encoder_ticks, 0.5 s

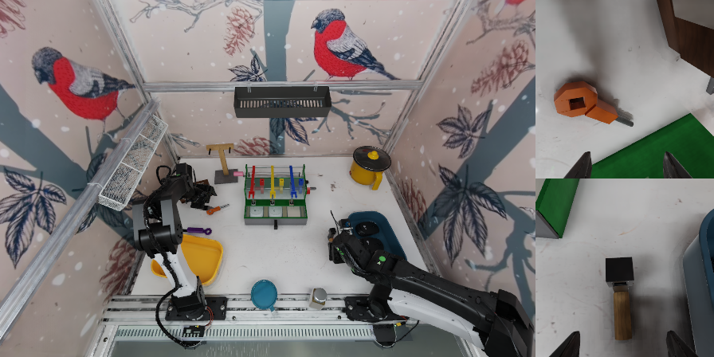R joints 48 44 20 -30 29 33, 197 -205 67, 69 6 -72, 9 -100 0, 65. L joints 10 106 74 -42 26 -67, 399 305 69, 32 -39 -86, 89 -19 41, 55. Camera -150 55 848, 66 1 -75, 0 -100 -1
2592,2552,2272,1712,2378,2426,65,2165,3254,2890,1568,2345,1287,55

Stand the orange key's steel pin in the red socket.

2592,2552,2272,1712,2378,2426,66,2157,3352,3010,1413,2325,914,56
